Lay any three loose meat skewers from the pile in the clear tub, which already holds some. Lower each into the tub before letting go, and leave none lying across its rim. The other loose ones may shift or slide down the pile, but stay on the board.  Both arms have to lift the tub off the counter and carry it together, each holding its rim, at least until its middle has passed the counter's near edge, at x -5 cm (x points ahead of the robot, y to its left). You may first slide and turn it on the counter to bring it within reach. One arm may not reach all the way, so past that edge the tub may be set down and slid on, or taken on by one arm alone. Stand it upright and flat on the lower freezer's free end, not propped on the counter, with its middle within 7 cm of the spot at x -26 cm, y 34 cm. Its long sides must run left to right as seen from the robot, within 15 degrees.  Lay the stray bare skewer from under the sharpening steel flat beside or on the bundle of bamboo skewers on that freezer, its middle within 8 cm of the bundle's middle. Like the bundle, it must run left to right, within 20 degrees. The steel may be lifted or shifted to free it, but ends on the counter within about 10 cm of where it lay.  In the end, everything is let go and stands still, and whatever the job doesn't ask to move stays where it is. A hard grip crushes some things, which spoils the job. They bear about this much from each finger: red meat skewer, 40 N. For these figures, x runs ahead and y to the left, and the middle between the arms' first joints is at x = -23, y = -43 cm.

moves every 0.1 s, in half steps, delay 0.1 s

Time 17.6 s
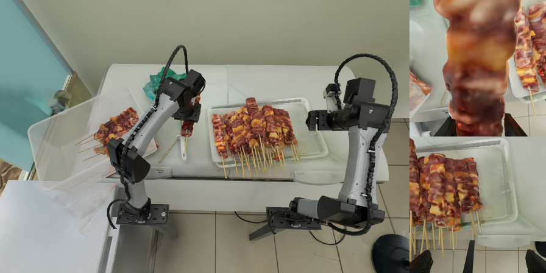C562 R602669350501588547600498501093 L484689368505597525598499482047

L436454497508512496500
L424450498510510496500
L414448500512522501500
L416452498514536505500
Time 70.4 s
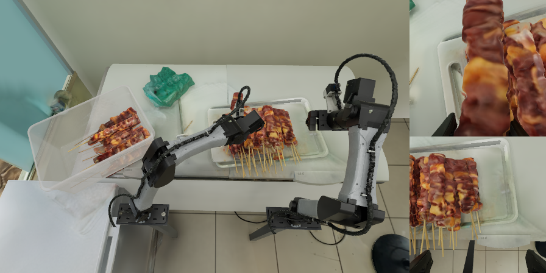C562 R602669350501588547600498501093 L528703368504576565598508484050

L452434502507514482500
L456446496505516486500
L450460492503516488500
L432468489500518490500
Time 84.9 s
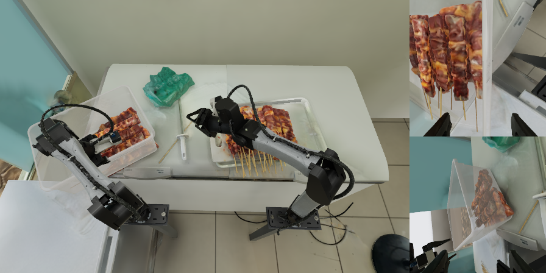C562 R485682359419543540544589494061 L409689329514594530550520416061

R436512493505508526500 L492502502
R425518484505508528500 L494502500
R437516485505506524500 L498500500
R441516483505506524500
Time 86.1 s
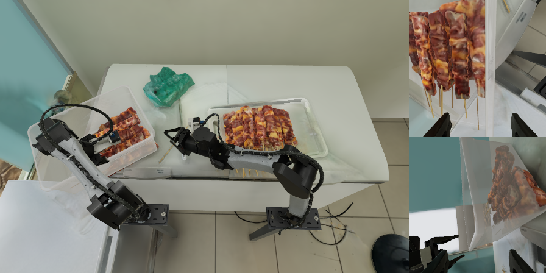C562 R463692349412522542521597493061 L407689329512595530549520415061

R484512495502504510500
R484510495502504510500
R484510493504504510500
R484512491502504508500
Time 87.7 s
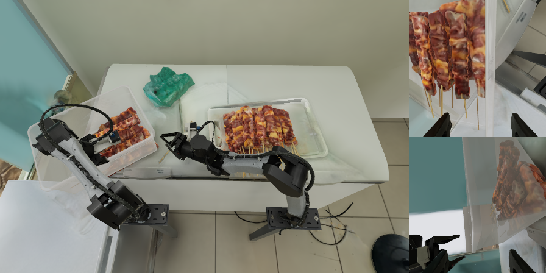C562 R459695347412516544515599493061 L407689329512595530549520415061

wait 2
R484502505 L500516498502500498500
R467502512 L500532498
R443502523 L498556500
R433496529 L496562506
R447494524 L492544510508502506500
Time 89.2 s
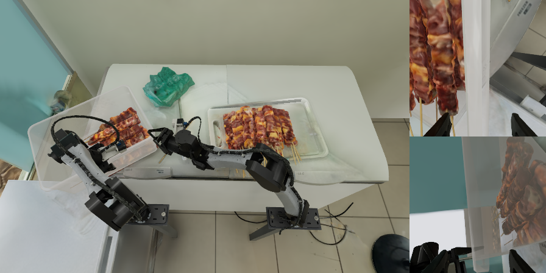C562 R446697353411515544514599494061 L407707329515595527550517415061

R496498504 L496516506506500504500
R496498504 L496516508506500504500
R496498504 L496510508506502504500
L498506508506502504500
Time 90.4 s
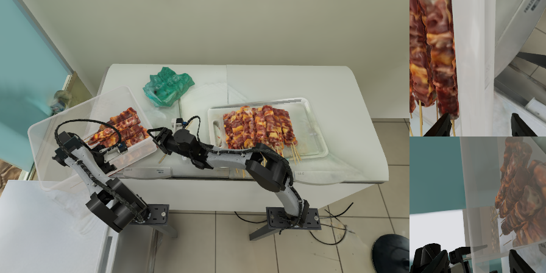C562 R445697353412517544515599493061 L407711330513594530550520416061

hold
hold
hold
R500498500500500502460 L500500500498500500460
R500498500500500502460 L500500500498500500460
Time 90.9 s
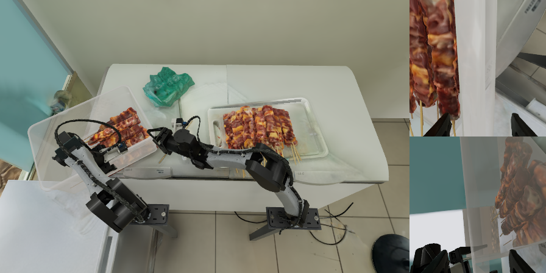C562 R445697353412517544515599493051 L407711330513594531550520416051

R500498500500500500460 L498500498498500500460
R498488500502498504478 L498500498498500500479
R500492500502498502482 L500500498498500500490
R500494498502498502485 L502500498498502500490
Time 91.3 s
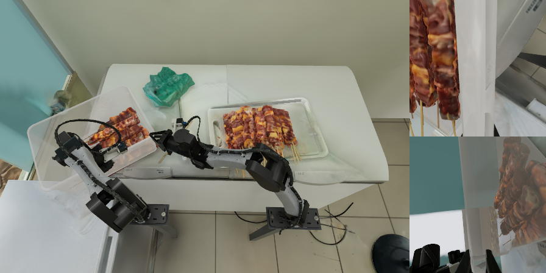C562 R445697353412517544516598493016 L407710330513594531550521416010

R498494494502498502485 L500500498498502500490
R500494498502498502485
R500494498
R500494498
R506492496510498508490 L496494508508502506490
R512490493515498513490 L489488518518504511490
R512486493517498513490 L485482525525504515490
R510484494516500511490 L481478531531506519490
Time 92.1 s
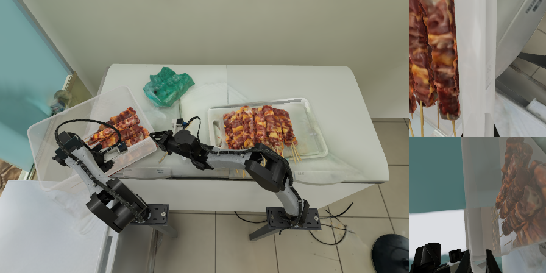C562 R445697353411514544513599495016 L407711330513594531550521416010

R508482496514500509490 L478474537533506522490
R506480498512500509490 L476470543535508522490
R506478500512500509490 L472464547537508524490
R506476500510500508490 L470460553539510526490
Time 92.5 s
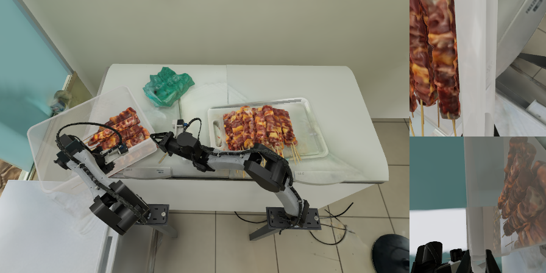C562 R446697352411511544511599498015 L407711329512594533551523417010

R506474500510500508490 L467456557541510526490
R504472498512500511490 L467452561543512528490
R504472498512500511490 L467452561543512528490
R504474498510500510490 L467452561543512528490
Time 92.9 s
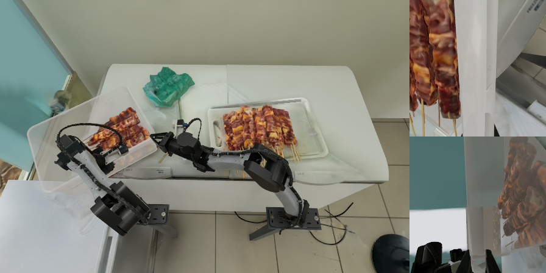C562 R446697352411511544511599499015 L407711329511593534551524417010

R504472500510500508490 L467452561541512526490
R504474500510500508490 L467452561541512526490
R504474498510500508490 L467452561541512526490
R504474498510500508490 L467452559541512526490
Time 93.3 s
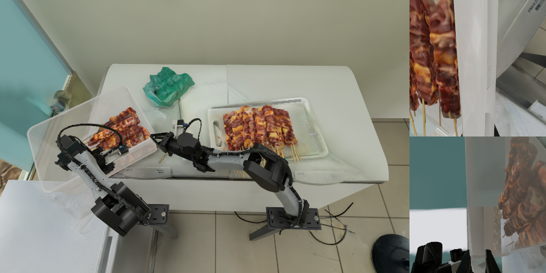C562 R446697352411510544510599499015 L407711329511593534551525417010

R502474498508500506490 L467452561541512526490
R502474500508500506490 L467454559539510524490
R500474500506500504490 L467456559537510522490
R500476500508500504490 L469460555533508518490
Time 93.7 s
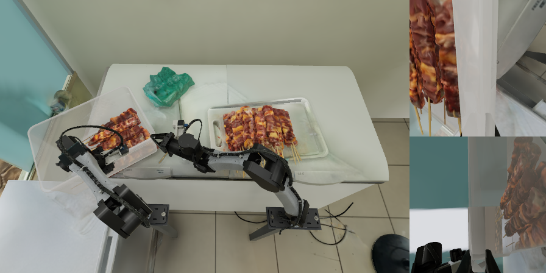C562 R446697351411508544509600500015 L407710329508593537549529417011

R500476500506500504490 L472462553531508517490
R500478500506500504490 L472462553531508517490
R500478500506500504490 L472462553531508517490
R500478500506500504490 L472462553531508517490
R500480500506500504490 L470464551531506517490
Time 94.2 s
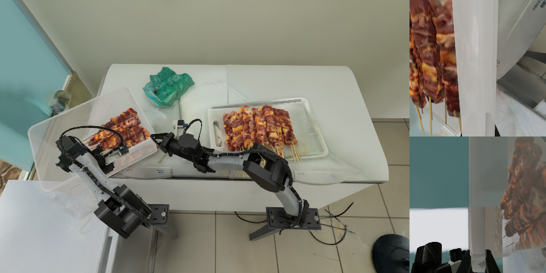C562 R446697351410508544509600501015 L407710330508592538548529418011

R500482500 L470464551529506517490
R500484500 L470466549529506517490
R500486500 L470466547527506517490
R500488498 L470468545525504517490
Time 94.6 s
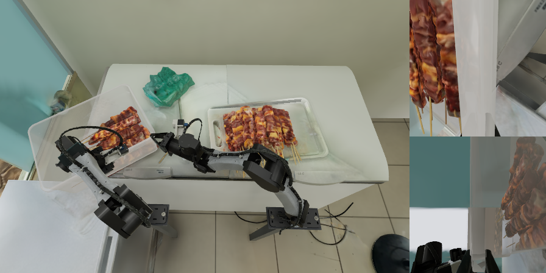C562 R446696352411506545509600504015 L407710330509592539548531418011

R500490498 L470468543525504517490
R500492498 L470470541523504517490
R500492500 L470470541523504517490
R500492498 L470470541523504515490
R500488498 L470468541521504515490
R500486498496500500490 L470466539521504515490
R500482500 L472462539521502515490
R500480500 L472462537519502513490
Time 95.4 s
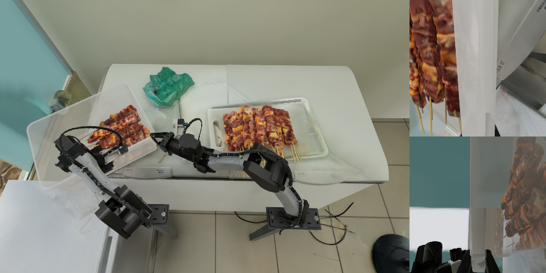C562 R446694352411505545508600505015 L407708331508591541547532418011

R500478498494498498490 L472462535518500511490
R500476500494498496490 L472462535518500511490
R498476500494498496490 L472460535518500511490
R498476500492498496490 L472462535516500511490
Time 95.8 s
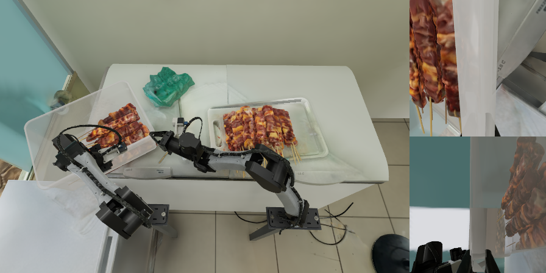C562 R446691352411504545507600505014 L407705331507591541547533418011

R498472500492498494490 L472460533516500509490
R498470500492498494490 L472458533514500509490
R498470502492500494490 L472458533512500509490
R498470502492500492490 L472460533512500507490
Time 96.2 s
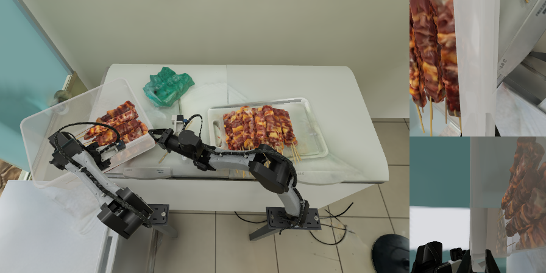C562 R446686351411503545506600506014 L406700331506591542548534419012

R498472502490500492490 L472464533510500506490
R498476502490500492490 L475468531510500504490
R500482500490500490490 L475474531508502504490
R500484500490500490490 L475478531508502504490
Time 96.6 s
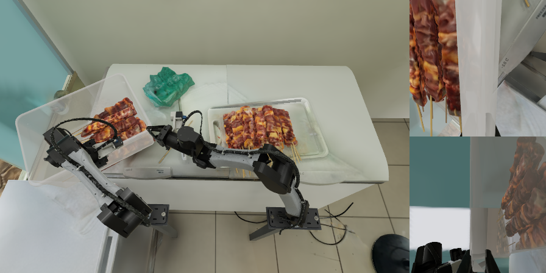C562 R446681352411503545506600505014 L406694331506590542548535419012

R500494500490500492490 L475486531508502504490
R500500500492500492490 L473492531508502506490
R500506500492500492490 L473496531510502506490
R498506502492500492490 L473498531510502506490
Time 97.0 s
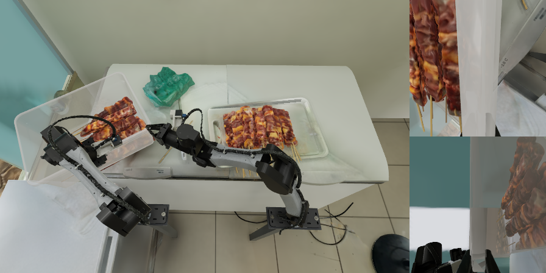C562 R446679352411504545507600505014 L406692331506591542549534419012

R498506502492500494490 L472496533510502506490
R498506502492500494490 L472496533510502506490
R500506502494500494490 L472496533512502509490
R500506500 L472494533512502511490
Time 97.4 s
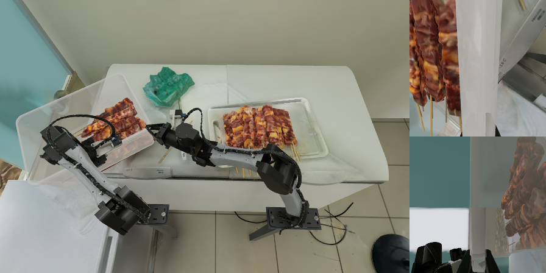C562 R446679352411507545509600503014 L406693331508591540549531419012

R500504500 L472490533513502513490
L472488533515502513490
L471486531515500515490
L471486531515500515490
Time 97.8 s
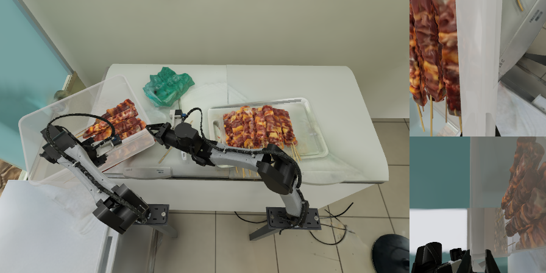C562 R446679352411509545511599502014 L406694331510592539549530418012

L471486531515500515490
R496500498500494500490 L469486521515496515490
R492500496500488500490 L467486512515490515490
R482500493500478500490 L464486496515480517490
R474502491500470500490 L461486480515472519490
R465502488500462502490 L457486468515464521490
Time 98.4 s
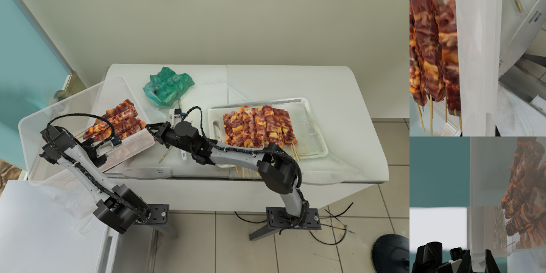C562 R445679352410510541511599501014 L407693330510592539552529420012

R457510488500460502490 L454490462513460523490
R450520490500460502490 L448500464511460523490
R446528489498462500490 L444508463507460520490
R444532489496462498490 L444512461505462520490
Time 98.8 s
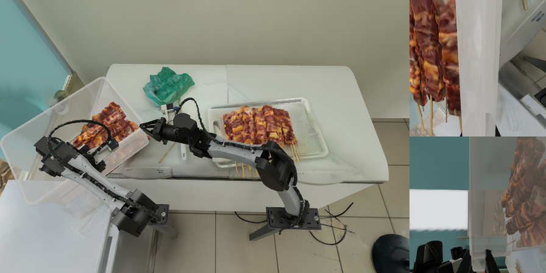C562 R440675350403508524509599505014 L406690322501590543565532431012

R442532489494462498490 L442510461503460520490
R458532490494472498490 L447510474503470520490
R462532490494476498490 L449510478503474520490
R464534490494478498490 L447510478501476520490
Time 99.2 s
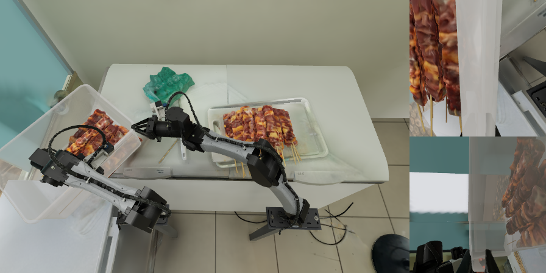C562 R433675349401508509508599506014 L404690316494590542575532442012

R460534492494478498490 L443512477501474520490
R464534492496482500490 L445510481501478520490
R472540493496484498490 L450508490503484520490
R478544493494488498490 L454504496505486518490
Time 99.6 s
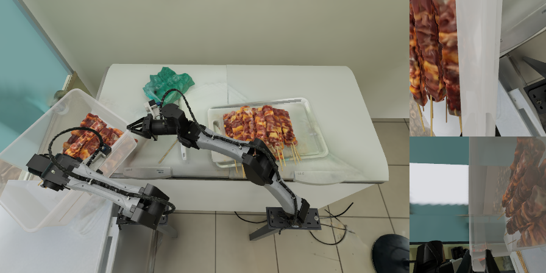C562 R429675348400507500507599507014 L403690313490590542579532448012

R478550495494488498490 L456502500507488516490
R476554495496488498490 L456498502509488516490
R474558495496488498490 L458494504511488517490
R478558495496490496490 L460494506511490517490
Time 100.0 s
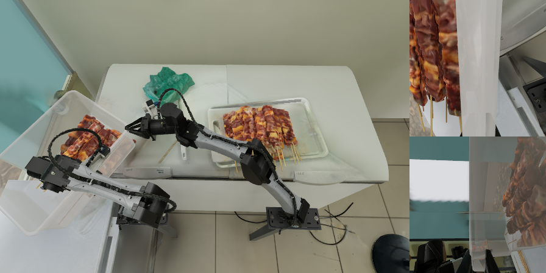C562 R428675347400507497506600507014 L402690311489591541581532450012

R482558497496492496490 L461494510511492517490
R486558497496494496490 L461494512511492515490
R486558497496494496490 L461494512511492515490
R486558497496494496490 L461494512511492517490
R486558497496494496490 L463494512511492515490
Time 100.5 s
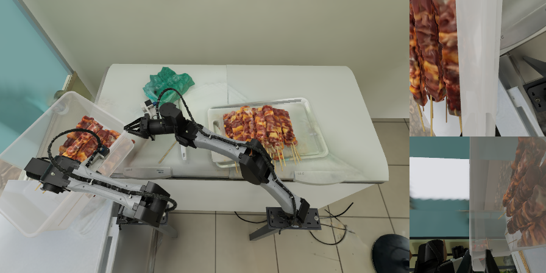C562 R427675347400506495506600507014 L402690311488590541581532451012

R486556499496494494490 L463494512511494515490
R488556499496496492490 L463494514511494515490
R492552502496498490490 L465494518513496515490
R496546504496500490490 L465488522513498515490
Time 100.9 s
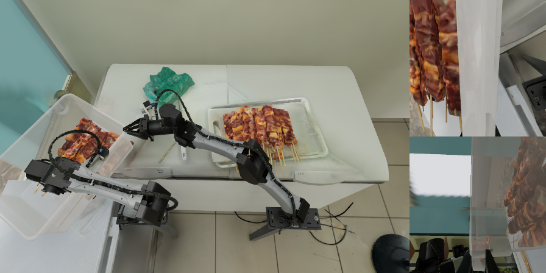C562 R426677346400504492503600506014 L402691309487591539582532453012

R498538504498502492490 L465482524515500517490
R498532504498504492490 L463476526517500519490
R498530504498504492490 L463476526517500519490
R500530506498504492490 L463476528517502519490
R500528508498504492490 L463476528517502519490
R500528506498502492490 L463476526517500519490
R500528504498502492490 L463476526517500519490
R500528504498502492490 L463476528517502519490
R500526504498502492490 L463476528517502519490
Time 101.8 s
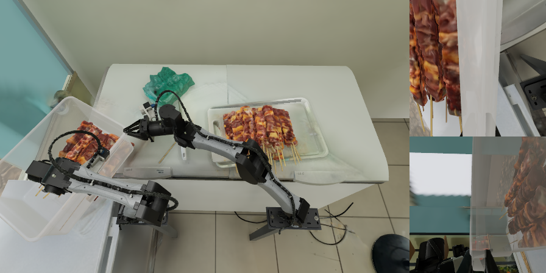C562 R426678346400504491504600506014 L402692309488592538583530453012

R500526504498502492490 L463476528517502519490
R500524504498502492490 L463476528517502519490
R500524502498502492490 L463476528517502519490
R500524504498502494490 L463476528517502519490
R500522504498502494490 L463476528517502519490
R500520504 L461476530519502519490
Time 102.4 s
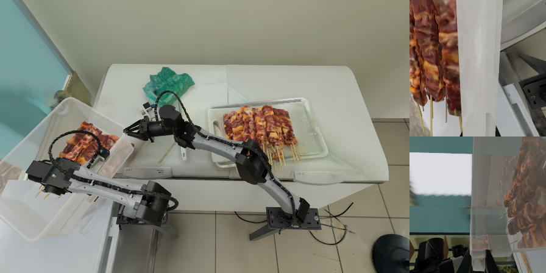C562 R426679346400504491504600506014 L402692308488592537583530453012

R500518504 L461474530519502519490
R500518504 L460474532519502519490
R500518504 L462474532519504519490
R500518504500502494540 L460474532519502519490
R500518504500502494540 L461474530519502519490
R500512504496502496536 L460474532519502519490
